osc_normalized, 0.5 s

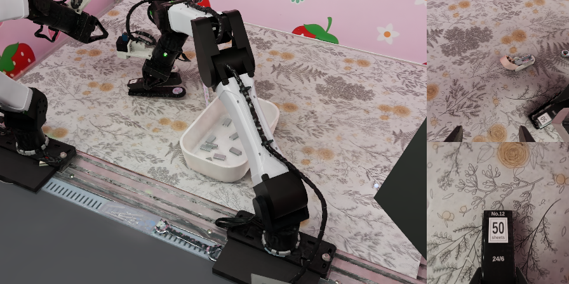R 302 178 47, -10 47 -88, 95 30 5, 25. L 293 313 167, 74 -20 -64, -26 -97 0, 50. Camera -535 -444 795, 65 34 -69, 45 -89 -2

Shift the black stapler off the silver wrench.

[-0.032, 0.009, -0.083, 0.030, 0.039, 0.155, 0.75, 0.000, 0.000, 0.000, 0.000, 0.000, 0.000, -0.05]
